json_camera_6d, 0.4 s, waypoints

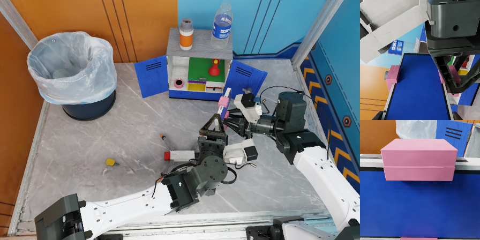R 138 -8 704, -88 -19 43, 39 -80 46, 26. L 104 11 642, 26 -82 51, 17 56 81, 60. Camera 860, 0 -47 -88
{"right": {"position": [0.138, -0.008, 0.704], "rotation": [-0.261, -0.572, -0.778, 0.393, -0.799, 0.455], "gripper": 0.026}, "left": {"position": [0.104, 0.011, 0.642], "rotation": [0.951, 0.123, -0.282, 0.169, 0.558, 0.812], "gripper": 0.060}}

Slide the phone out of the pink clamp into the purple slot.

{"right": {"position": [0.142, -0.014, 0.707], "rotation": [-0.264, -0.568, -0.779, 0.418, -0.796, 0.439], "gripper": 0.023}, "left": {"position": [0.088, 0.044, 0.623], "rotation": [0.949, 0.129, -0.289, 0.171, 0.560, 0.810], "gripper": 0.057}}
